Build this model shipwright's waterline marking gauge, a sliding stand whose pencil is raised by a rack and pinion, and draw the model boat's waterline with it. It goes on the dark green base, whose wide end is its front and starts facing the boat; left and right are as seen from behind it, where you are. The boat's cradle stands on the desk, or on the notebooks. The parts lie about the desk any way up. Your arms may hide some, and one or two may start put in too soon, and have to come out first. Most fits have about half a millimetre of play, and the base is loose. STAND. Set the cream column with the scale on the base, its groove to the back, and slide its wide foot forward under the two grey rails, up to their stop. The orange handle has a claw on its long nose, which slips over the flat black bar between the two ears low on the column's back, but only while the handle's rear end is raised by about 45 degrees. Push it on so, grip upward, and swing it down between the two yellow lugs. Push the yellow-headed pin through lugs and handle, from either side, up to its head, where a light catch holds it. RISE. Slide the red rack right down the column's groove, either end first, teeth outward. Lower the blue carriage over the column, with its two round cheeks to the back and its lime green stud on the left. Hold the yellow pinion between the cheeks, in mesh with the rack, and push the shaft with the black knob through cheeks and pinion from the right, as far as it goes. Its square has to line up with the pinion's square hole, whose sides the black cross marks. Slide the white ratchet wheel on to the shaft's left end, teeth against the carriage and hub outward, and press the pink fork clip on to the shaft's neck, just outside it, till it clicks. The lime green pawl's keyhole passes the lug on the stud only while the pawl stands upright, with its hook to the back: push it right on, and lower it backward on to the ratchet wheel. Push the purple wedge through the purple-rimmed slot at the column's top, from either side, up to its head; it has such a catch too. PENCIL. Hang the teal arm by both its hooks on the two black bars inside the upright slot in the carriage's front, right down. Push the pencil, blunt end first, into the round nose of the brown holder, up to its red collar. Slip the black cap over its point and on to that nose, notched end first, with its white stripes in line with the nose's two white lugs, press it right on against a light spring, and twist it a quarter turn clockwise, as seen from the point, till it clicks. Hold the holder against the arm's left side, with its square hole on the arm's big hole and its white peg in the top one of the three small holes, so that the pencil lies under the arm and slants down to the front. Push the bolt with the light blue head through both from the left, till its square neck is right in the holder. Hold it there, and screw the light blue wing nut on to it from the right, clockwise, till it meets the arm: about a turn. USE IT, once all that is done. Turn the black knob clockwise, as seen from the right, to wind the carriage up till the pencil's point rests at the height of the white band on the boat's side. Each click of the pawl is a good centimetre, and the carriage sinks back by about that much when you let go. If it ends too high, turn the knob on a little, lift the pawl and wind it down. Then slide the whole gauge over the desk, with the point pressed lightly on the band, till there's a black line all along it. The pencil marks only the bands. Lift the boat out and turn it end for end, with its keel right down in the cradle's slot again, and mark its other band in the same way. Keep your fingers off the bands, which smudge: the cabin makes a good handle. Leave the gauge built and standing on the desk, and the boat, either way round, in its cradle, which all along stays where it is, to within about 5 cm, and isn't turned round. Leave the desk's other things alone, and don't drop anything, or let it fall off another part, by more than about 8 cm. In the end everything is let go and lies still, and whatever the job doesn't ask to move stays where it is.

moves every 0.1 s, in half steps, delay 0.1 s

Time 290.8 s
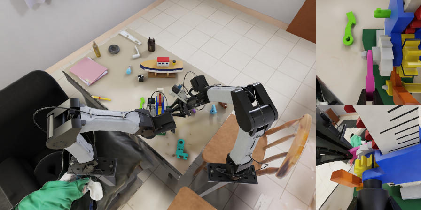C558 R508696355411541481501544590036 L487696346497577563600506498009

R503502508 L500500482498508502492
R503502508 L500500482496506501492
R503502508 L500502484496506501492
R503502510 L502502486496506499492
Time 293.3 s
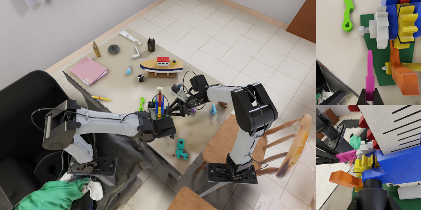C558 R508695356411542481502544590036 L487694338497582557599508493009

R503504496 L494454517510492497491
R503504496 L495466520512492498491
R503504496 L491476519512492500491
R503504496 L491478519512492502491
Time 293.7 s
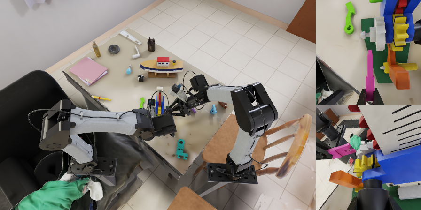C558 R508695356411542481502544590036 L487691338498582556599507493009

R503504496 L491478519512492502491
R503504496 L491478519512492502491
R503504496 L493480519512492500491
R503504496 L494486515510494501492
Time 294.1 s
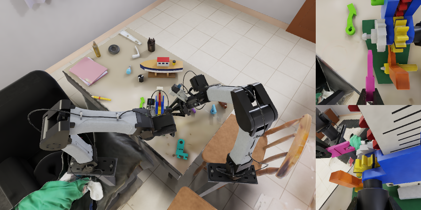C558 R508695356411542481502544590036 L487689338497581558600507495009

R501504496 L494490511506496501491
R501504496 L497494508
R503504496 L497498504
R501504496
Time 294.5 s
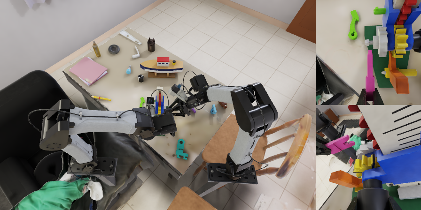C558 R508695356411542481502544590036 L486688340496580561600508496009

R501504496
hold
hold
hold
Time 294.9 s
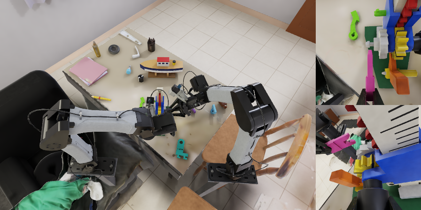C558 R508696356411542481502544590036 L486688340496579561600508497009

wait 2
L483514520500494500491
L468526542498490500491
L454538554498488502492
L439550548495490507491
L436556542493492509491
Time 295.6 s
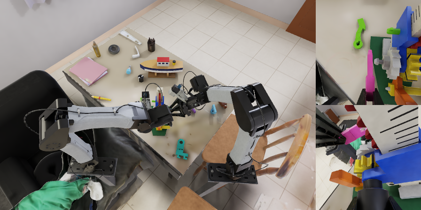C558 R508696356411542481502544590036 L481690350493578562600503507009

L438554536493492509491
L437554534493492507491
L433554531493492507491
L432552527491494507491
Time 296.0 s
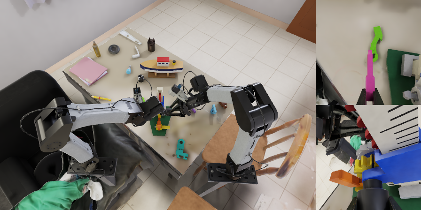C558 R508696356411542481502544590036 L471696358488578561598502517009

L430552523491494507491
L427552520491494505491
L429552514491494507491
L432552509491496507491
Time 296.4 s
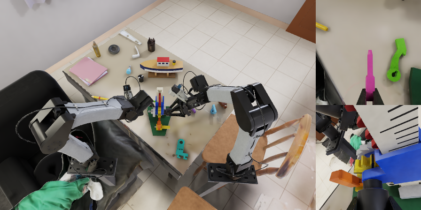C558 R508696356411542481502544590036 L459700365482578559596502526009

L443552502493498505491
L448550497491500505491
L465542491491502505491
L477542489491504505491
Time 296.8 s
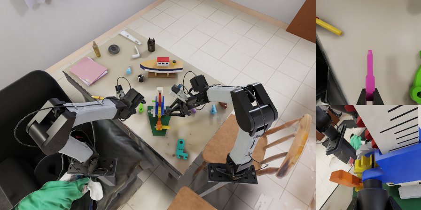C558 R508696356411542481502544590036 L451705368479578558595503531009

L484546488492504503491
L484550486491504505491
L484550482489504507491
L487552480487506506491
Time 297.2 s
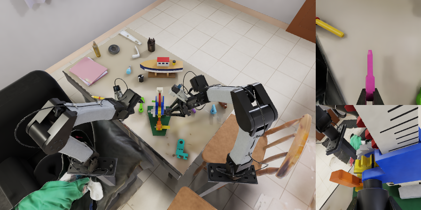C558 R508696356411542481502544590036 L450707369479577560595501532009

L489550480489504507491
L491550479489504507491
L491550479489504507491
L491548479489504507491
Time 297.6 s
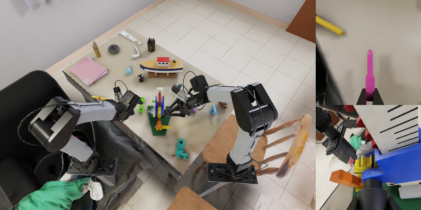C558 R508696356411542481502544590036 L450710369479578560595501532009

L491542479489504507491
L491538479489504507491
L493534479489504505491
L493534479489504505491
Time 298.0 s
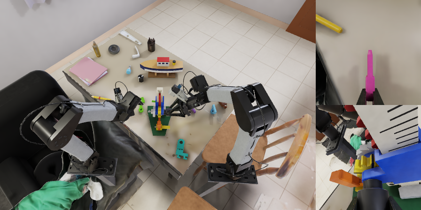C558 R508696356411542481502544590036 L450711369479578559595502532009

L493532479489504505491
L493532479489504505491
L494526483491504505491
L497516490496504501491
L501506496
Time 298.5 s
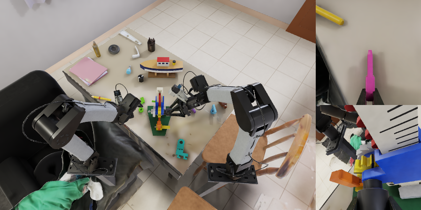C558 R508696356411542481502544590036 L449715367478579557595504531009

L501504496
L499504496
L499504496
L499504496
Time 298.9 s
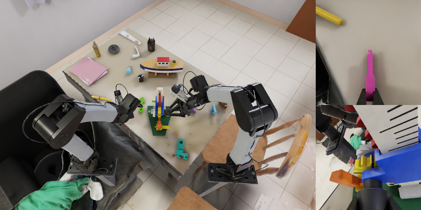C558 R508696356411542481502544590036 L449715367478579557595505530009

L501504496
L501504496
L499504496
L499504496
L499504496
L501504496
L499502496498500502514
L498502498498500502514
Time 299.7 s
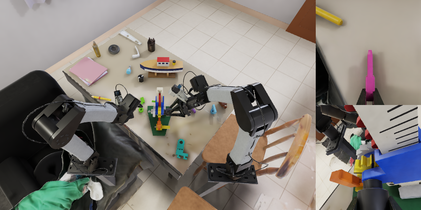C558 R508696356411542481502544590036 L449715367479579557595504530011

L498502498498500502511
L503494508
L503494508
L503494508
L503494508
L503494506
L510474497504500499500
L516456486506500499500
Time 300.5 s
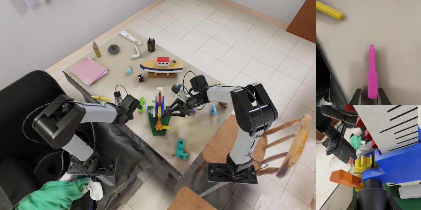C558 R508696356411542481502544590036 L448716365478581554595507529021

L519450482512498498500
L523442493525496495500
L520454505537494497522
L513468510544492500522
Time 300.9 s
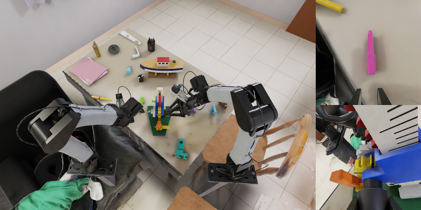C558 R508696356411542481502544590036 L451712361478579558596508525033

L499482504548490505510
L485492494549490509500
L477492491549490511500
L471486488549488511500
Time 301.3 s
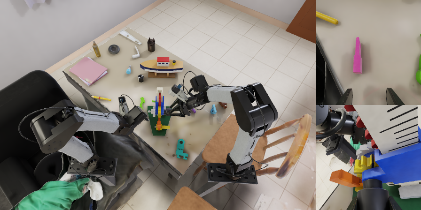C558 R508696356411542481502544590036 L454712361479564574597502525043

L473482492537488507500
L476482499526490504500
L482482501518490500500
L486486500512494500500
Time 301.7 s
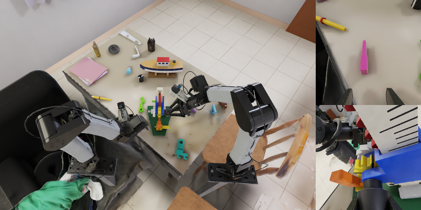C558 R508696356411542481502544590036 L452711360475553581596502528043

L490490499510494499500
L490492499508496499500
L494492501506496499500
L496494499
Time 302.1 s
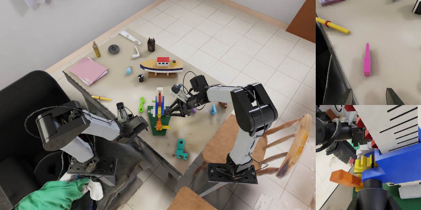C558 R508696356411542481502544590036 L451710360474551582596502529043

L498494500
L500496500
hold
hold
